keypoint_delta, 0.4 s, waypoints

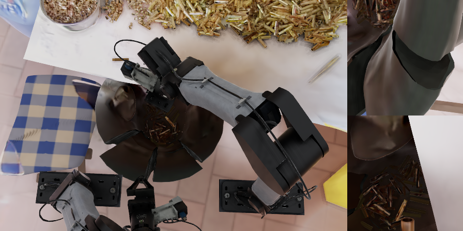R -45 827 258, -31 94 14, 42 0 91, 7. L -85 924 5, -7 71 70, 4 71 -71, 91. Camera 854, 0 97 23, 100 0 0

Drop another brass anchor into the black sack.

R495527471503497526504497510 L500500500501503497500497503
